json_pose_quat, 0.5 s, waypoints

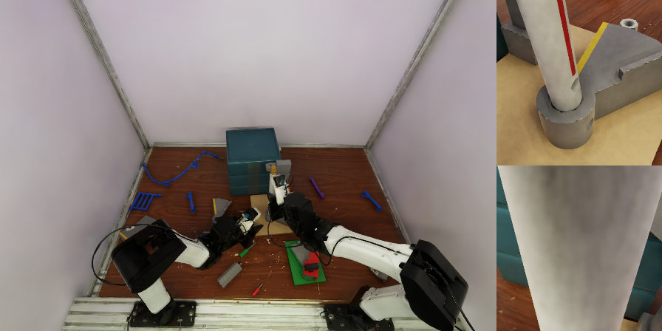R 343 -45 177, 84 37 -40, 41 -91 0, 22. L 283 10 71, 60 -71 -36, -77 -64 -3, 35. Camera -110 35 874, 64 1 -77, 2 -100 0
{"right": {"position": [0.343, -0.045, 0.177], "rotation": [0.116, -0.818, -0.172, -0.537], "gripper": 0.022}, "left": {"position": [0.283, 0.010, 0.071], "rotation": [0.229, 0.744, -0.359, 0.515], "gripper": 0.035}}

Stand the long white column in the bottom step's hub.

{"right": {"position": [0.343, -0.045, 0.172], "rotation": [0.111, -0.816, -0.176, -0.539], "gripper": 0.000}, "left": {"rotation": [0.230, 0.744, -0.358, 0.515], "gripper": 0.036}}
